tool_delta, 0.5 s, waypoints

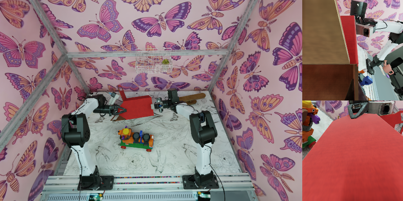R -21 720 540, -97 23 4, -12 -65 75, 4. L -179 687 483, 99 14 2, 11 -68 -73, 3. Camera 906, -1 77 63, 100 1 0

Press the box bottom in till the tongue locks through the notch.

R446503439499497502501 L498496497501498500497
